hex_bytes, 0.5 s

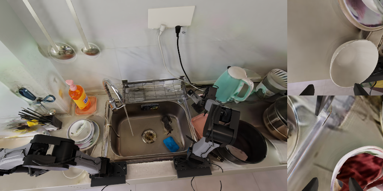R 336 852 512, 1 85 52, 77 -34 54, 45. L -464 791 132, 30 94 15, 91 -33 26, 57. Camera 902, -2 82 57, 100 3 0

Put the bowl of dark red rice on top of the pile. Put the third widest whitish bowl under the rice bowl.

8097F98028038027FE80E7FF8028078007F280E5F8
